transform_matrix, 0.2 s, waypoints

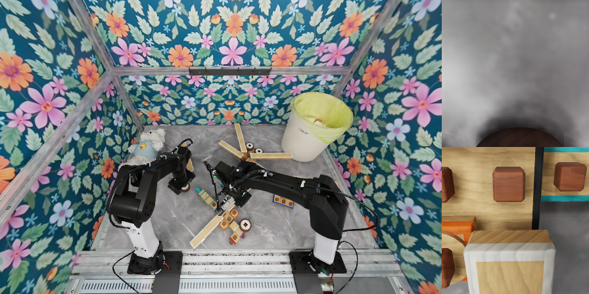R 223 -4 82, 2 2 -100, 71 71 3, 31. L 318 247 16, 2 3 -100, 81 -59 0, 76. Camera -46 62 799, 62 0 -78, 0 -100 0
right matrix: -0.708 0.706 0.022 0.223 0.706 0.708 0.017 -0.004 -0.004 0.027 -1.000 0.082; gripper: 0.031
left matrix: 0.586 0.810 0.020 0.318 0.810 -0.586 0.028 0.247 0.034 0.000 -0.999 0.016; gripper: 0.076

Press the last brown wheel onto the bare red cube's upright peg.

right matrix: -0.704 0.710 0.015 0.222 0.710 0.704 0.018 -0.003 0.002 0.024 -1.000 0.082; gripper: 0.000
left matrix: 0.593 0.805 0.018 0.319 0.805 -0.593 0.019 0.244 0.026 0.003 -1.000 0.016; gripper: 0.077
